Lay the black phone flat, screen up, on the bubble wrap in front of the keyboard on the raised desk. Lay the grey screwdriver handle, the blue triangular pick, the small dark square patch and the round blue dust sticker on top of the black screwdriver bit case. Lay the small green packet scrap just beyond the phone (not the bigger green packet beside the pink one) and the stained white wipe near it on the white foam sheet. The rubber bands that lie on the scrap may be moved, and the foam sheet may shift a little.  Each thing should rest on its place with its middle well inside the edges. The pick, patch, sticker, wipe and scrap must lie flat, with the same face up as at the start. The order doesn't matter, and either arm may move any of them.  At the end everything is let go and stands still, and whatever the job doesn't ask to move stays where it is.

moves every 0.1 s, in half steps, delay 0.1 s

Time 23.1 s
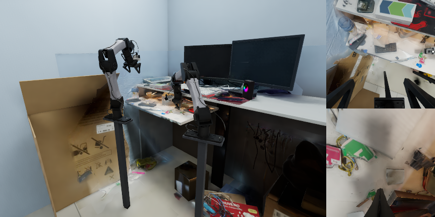C519 R526609572507599513546486588000 L437537598521588542588501453092

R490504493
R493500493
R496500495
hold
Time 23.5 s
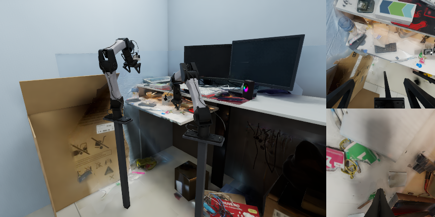C519 R524609572507599512545486588000 L437537598521588542588501453092

hold
R501500506503504499540
R502502516507508497540
R504504522511510495537
R507504529512512493514
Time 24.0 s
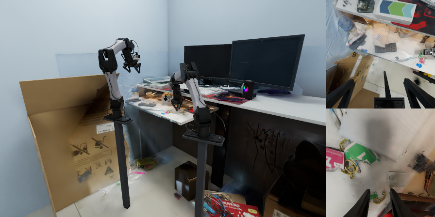C519 R524610572507599513546485588042 L437537598521588542588501453092

R508504532513514492507
R508504534516516491500
R508502534516516491500
R508502534516514491500
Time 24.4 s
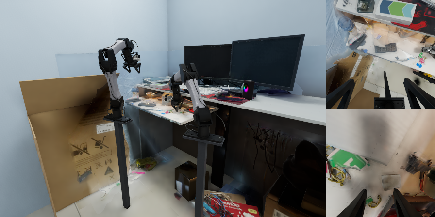C519 R525611575511598517550480584052 L437537598521588542588501453092

R507500529512512493500
R505504521509508497500
R504506515507506497500
R505512511505504496500
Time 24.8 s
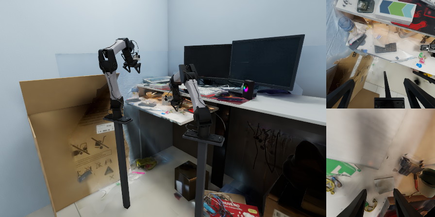C519 R525611578514597521553475581052 L437537598521588542588501453092

R504516508502504497500
R504520505
R504526505
R504526505
R504524505
R505526503
R505526503
R505526503
R505526503
R505526503
R505526503
R503510502
R503494502
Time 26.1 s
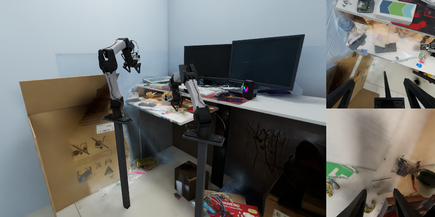C519 R525611579514597522553474581052 L437537598521588542588501453092

R503494502499504497460
R503496502499502497460
R503494499499502497467
R504490498501502498487
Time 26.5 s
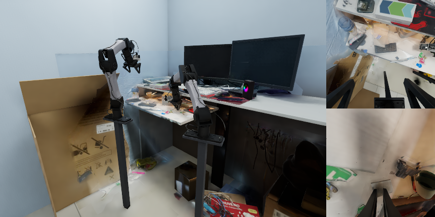C519 R525612580515596522554474580002 L437537598521588542588501453092

R503490499
R504490498
R502490497
R501490498
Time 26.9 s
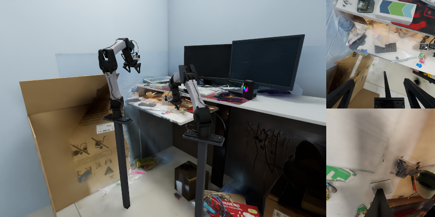C519 R526612580515596522554473580000 L437537598521588542588501453092

R500494500
R500500500
R500504500
R500508500
R499512497
R501516496
R501516496
R501516496
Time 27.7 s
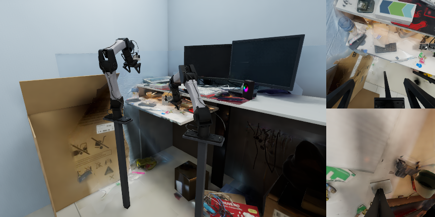C519 R526612580516596522554473580000 L437537598521588542588501453092

R501514496
R499514497
R501514496
R501514496
R501512496
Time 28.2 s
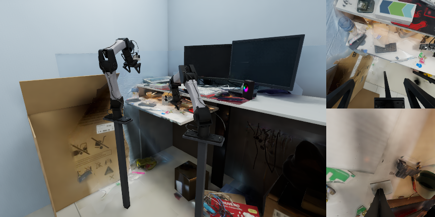C519 R526612580516596523554472579000 L437537598521588542588501453092

R501512496
R501512496
R501512496
R497512483
R493512474
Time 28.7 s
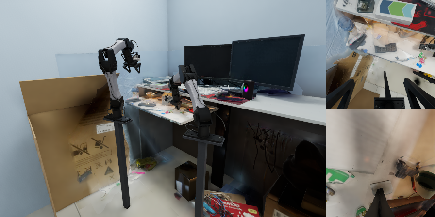C519 R526612580516596523554472579000 L437537598521588542588501453092

R490510464
R486510459494500501500
R483510450491498503500
R482508444489498502500
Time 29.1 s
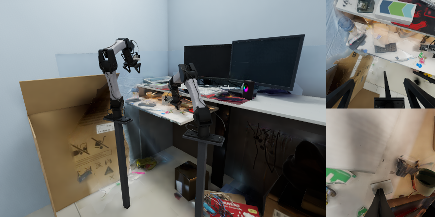C519 R525612579518594528554467577000 L437537598521588542588501453092

R482508440488498504500
R482508440488500504500
R482506440488500504500
R481506442488498504500
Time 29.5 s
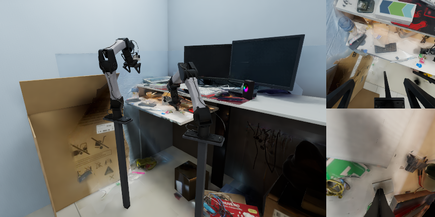C519 R523612574518594528554467577000 L437537598521588542588501453092

R483506443488498504500
R485506447488498504500
R486504452489498505500
R488504453489498505500
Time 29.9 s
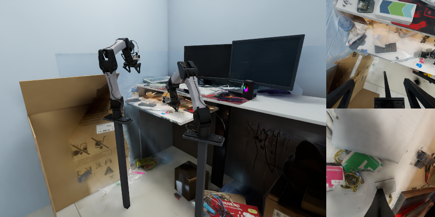C519 R522612569518594528554467577000 L437537598521588542588501453092

R488504453488498504500
R487504455488498504500
R487504458488498504500
R490502462488498504500
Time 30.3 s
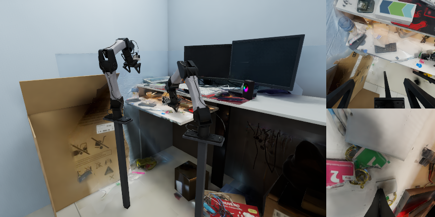C519 R521612567518594528554467578000 L437537598521588542588501453092

R493502467489498505500
R494502469489498505500
R494502469489498505500
R495500472489498505500
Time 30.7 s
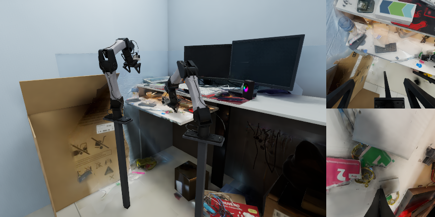C519 R521613566518594527554467578000 L437537598521588542588501453092

R496500473489498505500
R495500475489498505500
R496500478491498503500
R498500482492500502500
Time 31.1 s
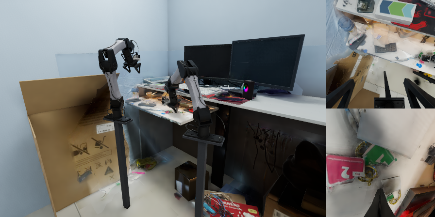C519 R520613564517595526554469578000 L437537598521588542588501453092

R499500487494500501500
R501500491
R502500494
R501500496
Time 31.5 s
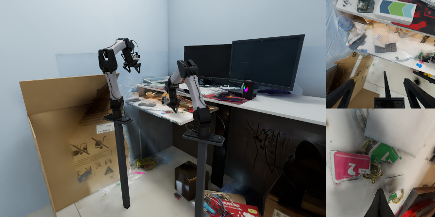C519 R520613563516596524554471579000 L437537598521588542588501453092

hold
hold
hold
hold
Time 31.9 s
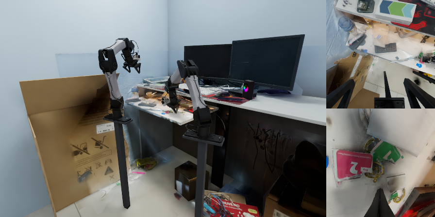C519 R520613562516596523554472579000 L437537598521588542588501453092

R499496497
R497492493
R499484497
R501476503
R502472511
R502466518
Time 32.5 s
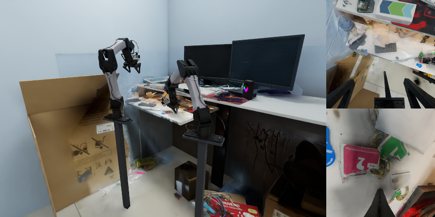C519 R520613560517597520554474580000 L437537598521588542588501453092

R499464526500490507500
R495462535493478514500
R490464547489470519500
R494478552487468520500
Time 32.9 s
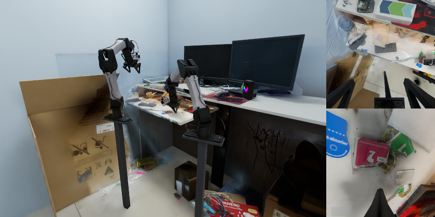C519 R519609559513598515550481584000 L437537598521588542588501453092

R500502539484472513500
R500520524478468512540
R498522521475464512540
R498514525483472510537
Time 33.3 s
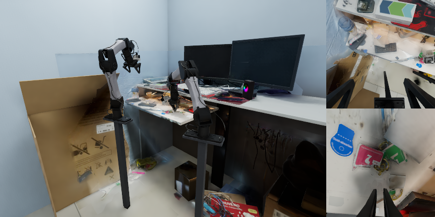C519 R518609562503600504538495593039 L437537598521588542588501453092

R502508523493482507513
R506504516498488503507
R504502519502492504500
R504502527505496503500
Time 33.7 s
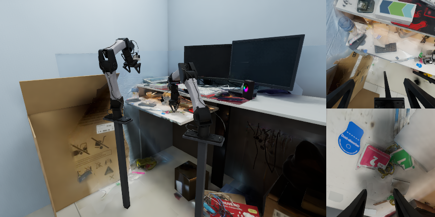C519 R518609562501600498532502595051 L437537598521588542588501453092

R503504531508496503500
R504504527506498502500
R504506519
R500504514
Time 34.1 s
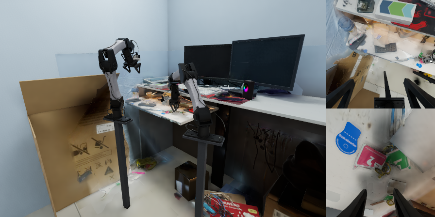C519 R518609564500600499530501595051 L437537598521588542588501453092

R498502511
R497498508
R497498508
R497498508
R498500506
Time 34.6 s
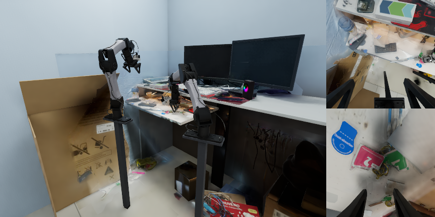C519 R518609565500600499530501595051 L437537598521588542588501453092

R499500504
hold
hold
hold
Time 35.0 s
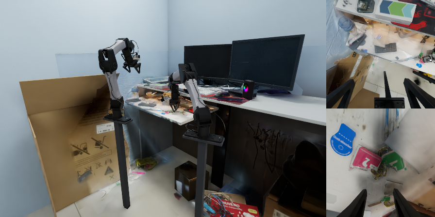C519 R518609565500600500530500595051 L437537598521588542588501453092

hold
R504502505500502500512
R507504512500504500512
R510506521500506500507
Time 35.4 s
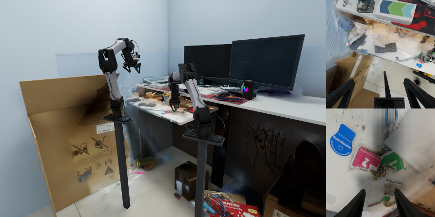C519 R518610566500600501530500595062 L437537598521588542588501453092

R512506522500508500500
R515504517498508499500
R515504510496508499500
R511502502494508498500
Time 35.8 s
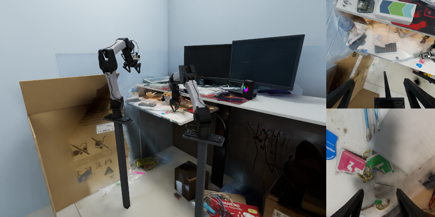C519 R519611572499600504532497595063 L437537598521588542588501453092

R510506492492506497500
R507510483489506498500
R506514480489504498500
R506516480489504498500
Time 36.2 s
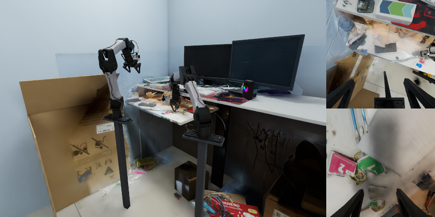C519 R520611573499600504533497594063 L437537598521588542588501453092

R506518480492504497500
R508518481492504497500
R507518483492504497500
R507516483494504498500
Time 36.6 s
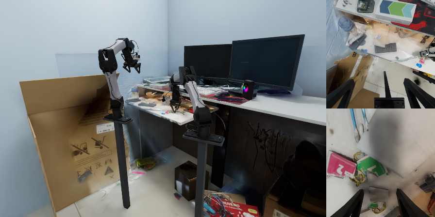C519 R520612573499600503533497594063 L437537598521588542588501453092

R506516484494504498500
R506516484494504498500
R506512484494504498500
R506512484494504498500
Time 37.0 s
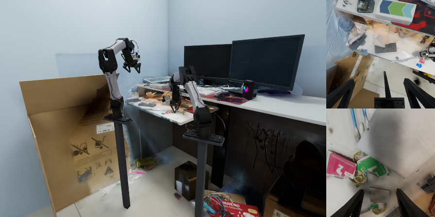C519 R520613573499600503533497594063 L437537598521588542588501453092

R504512486494504498500
R506512484494504498500
R506502484494504498500
R506490484494504498500
R506490484494504498500
R504492486494504498500
R506492484494504498500
R506490484494504498500
R506492484494504498500
R506492484494504498500
R506492487494504498500
R504492491
R502492497
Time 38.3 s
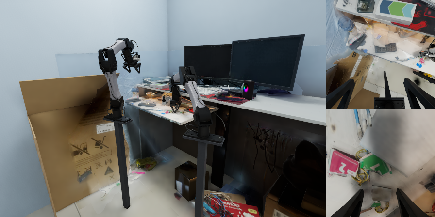C519 R520612571500600501534499594063 L437537598521588542588501453092

R501496498
hold
hold
R502504501
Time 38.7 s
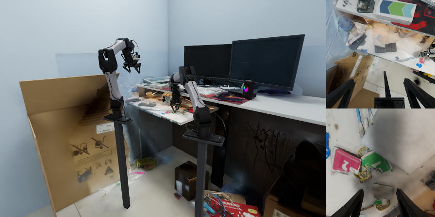C519 R520612570500600500535500594063 L437537598521588542588501453092

R501508503
R501510503
R499514502
R499518502
R499522502
R499520502
R499520502
R499520502
R499520502
R499520502
R499518502
R499514502
R499512502
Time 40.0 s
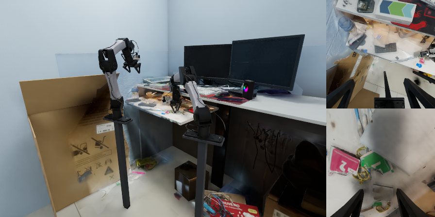C519 R521613570500600500535500593063 L437537598521588542588501453092

R499512502
R500514500500498500495
R500512500500498500495
R500512500500498500492
R498512499500498500492
R498512496500498500492
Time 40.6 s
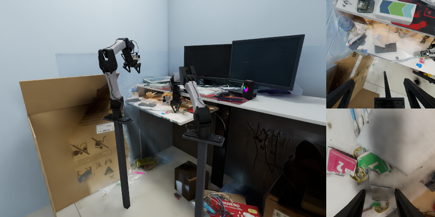C519 R521613572500600501536499593053 L437537598521588542588501453092

R496512492498498499492
R497512491496498499492
R497512491496498499492
R497512491496498499492
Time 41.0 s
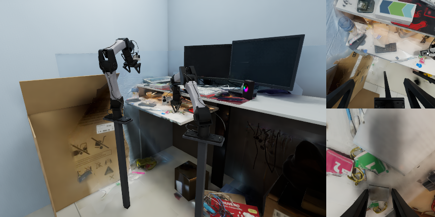C519 R521613572499600502536498593043 L437537598521588542588501453092

R495512489496498499492
R497512491496498499492
R499512490496498499492
R499510490496498499492
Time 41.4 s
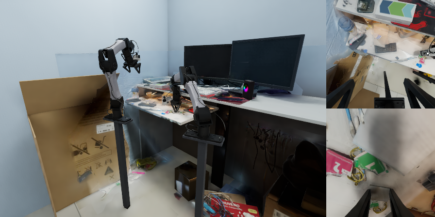C519 R521613572499600502536498593036 L437537598521588542588501453092

R499512490496498499495
R498512489496498499506
R498500489
R498488489
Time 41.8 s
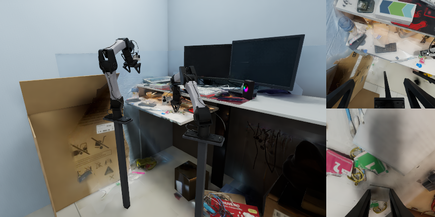C519 R521613572499600502536498593036 L437537598521588542588501453092

R496472488
R493458486
R493458486
R494460491
R493464496
R493466496
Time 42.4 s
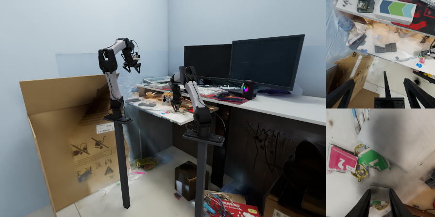C519 R521612571500600500536500593036 L437537598521588542588501453092

R492466497
R492466497
R491468499
R493474500
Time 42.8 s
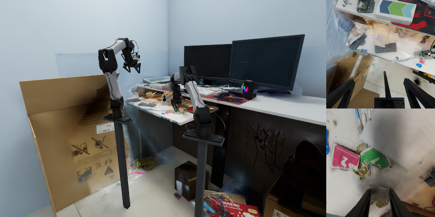C519 R521610570500600499536501593036 L437537598521588542588501453092

R496480499
R497484501
R499488502
R498488503
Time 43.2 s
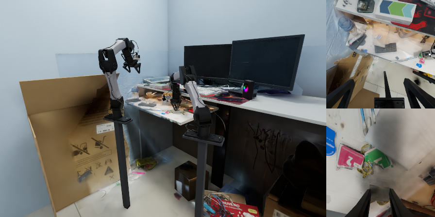C519 R521609570500600499535501593036 L437537598521588542588501453092

R498488503
R498492503
R499496502
hold
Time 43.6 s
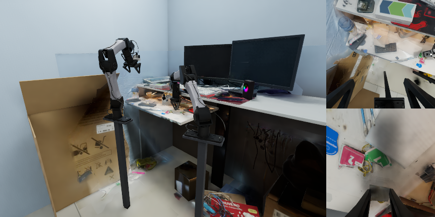C519 R521608570500600500536500593036 L437537598521588542588501453092

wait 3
R490500493503500499500
R477496487504498501500
R469494482506498502500
R464494485509498501500
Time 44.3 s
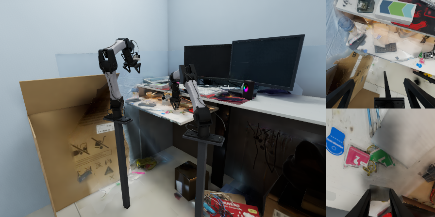C519 R518606567500600500535500594036 L437537598521588542588501453092

R466498489511500502500
R468502490511500502500
R451496494515500503500
R433490499521498504500
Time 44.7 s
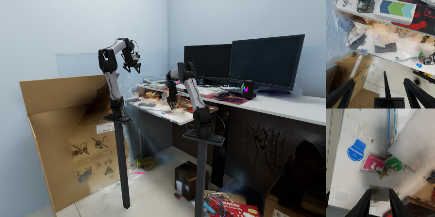C519 R512604563499600503533498594036 L437537598521588542588501453092

R442492507519500503500
R445490521521498504500
R451492537524500504500
R455494556526500505500
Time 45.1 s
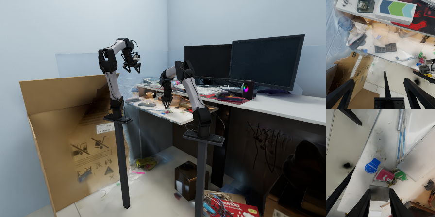C519 R501601561496600509530493595036 L437537598521588542588501453092

R462492575530498506500
R474498596532496507500
R493518604529496503500
R516544598522494500500
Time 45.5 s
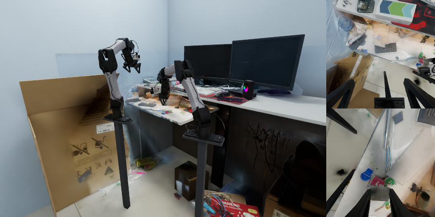C519 R495594570489597523529481594036 L437537598521588542588501453092

R531562586517494497500
R544564575512496496500
R540556570512496496500
R529552561512496496500
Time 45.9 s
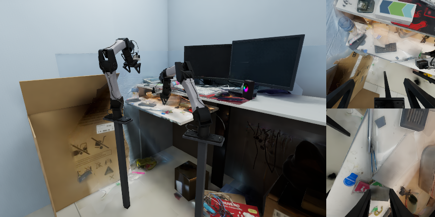C519 R499597577488596527528477593036 L437537598521588542588501453092

R519552551509494497500
R511556541507496497500
R511560534505496496500
R509566530
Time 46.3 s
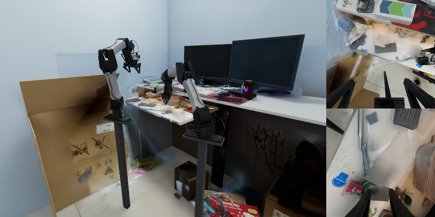C519 R501598581488595530527474593036 L437537598521588542588501453092

R511570527
R512578522
R514578519
R515574517
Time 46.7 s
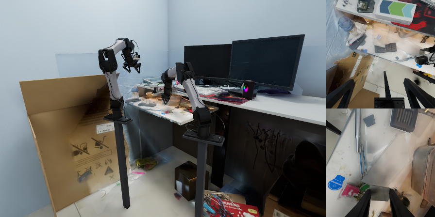C519 R500598582487594532526472592036 L437537598521588542588501453092

R515570517
R513566516
R514566514
R514566514
